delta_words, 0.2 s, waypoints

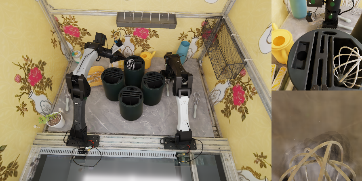R 255 928 682, 1 100 -1, 100 -1 -2, 61. L -76 691 692, 87 48 13, 16 -1 -99, 2. Camera 941, 1 85 53, 100 -1 0

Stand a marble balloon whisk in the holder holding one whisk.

R down 13 away 7 tipaway 1 ccw 1 tipleft 1 close 40 L right 1 up 3 near 2 cw 1 tipright 1 close 1
